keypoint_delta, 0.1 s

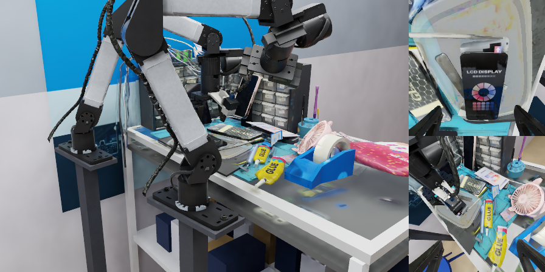R 146 163 918, -1 60 80, 96 22 -15, 92. L 18 324 1136, 1 100 2, -82 2 -57, 88. Camera 405, 0 31 95, 100 0 0

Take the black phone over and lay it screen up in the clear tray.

R500500500496499501504501499 L477438494496499497503501502
